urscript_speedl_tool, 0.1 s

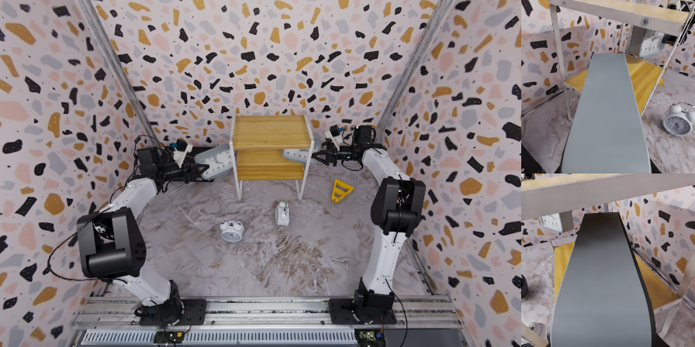R 219 561 619, -94 22 27, 30 9 95, 41. L -215 558 545, 81 22 54, 57 -13 -81, 42. Camera 807, 0 75 67, 100 0 0

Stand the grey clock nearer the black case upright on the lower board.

speedl(in_tool([-0.022, 0.010, 0.112, 0.27, -0.04, -0.09]), a=5) # right
rq_move(255) # right
speedl(in_tool([0.000, 0.000, 0.000, 0.00, 0.00, 0.00]), a=5) # left
rq_move(255) # left
